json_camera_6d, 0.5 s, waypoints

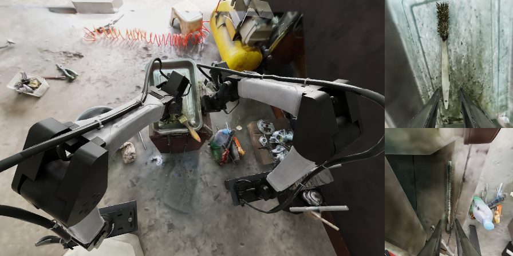R 59 -83 653, -40 25 88, 90 -10 43, 20. L -100 -102 615, -12 -17 98, 99 9 13, 34. Camera 598, 10 -34 -94
{"right": {"position": [0.059, -0.083, 0.653], "rotation": [-0.199, -0.963, 0.181, 0.896, -0.104, 0.431], "gripper": 0.020}, "left": {"position": [-0.100, -0.102, 0.615], "rotation": [0.105, -0.982, -0.156, 0.988, 0.085, 0.132], "gripper": 0.034}}

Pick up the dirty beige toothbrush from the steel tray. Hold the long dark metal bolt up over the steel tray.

{"right": {"position": [0.059, -0.077, 0.659], "rotation": [-0.201, -0.959, 0.199, 0.900, -0.101, 0.424], "gripper": 0.013}, "left": {"position": [-0.102, -0.100, 0.617], "rotation": [0.105, -0.985, -0.138, 0.986, 0.085, 0.144], "gripper": 0.033}}
